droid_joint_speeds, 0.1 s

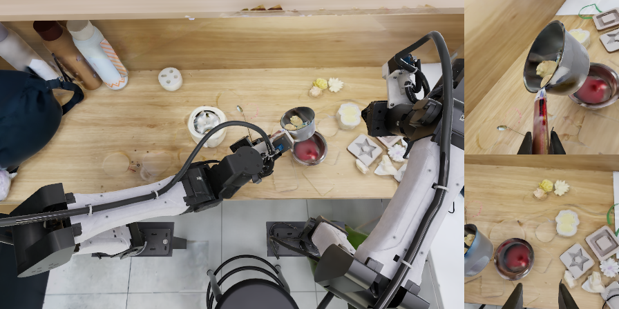R joints -31 70 82 -73 -19 -30, 257 -338 275, 58 4 -81, 7 -100 0, 29. L joints -67 84 49 7 -24 13, 231 -122 186, 69 -59 -41, -72 -58 -38, 13. Camera -22 -38 796, 34 1 -94, 0 -100 -1

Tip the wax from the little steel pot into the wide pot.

[0.00, 0.00, 0.00, 0.00, 0.00, 0.00, 0.68, 0.11, 0.17, -0.08, 0.39, 0.73, -0.06, 1.00]
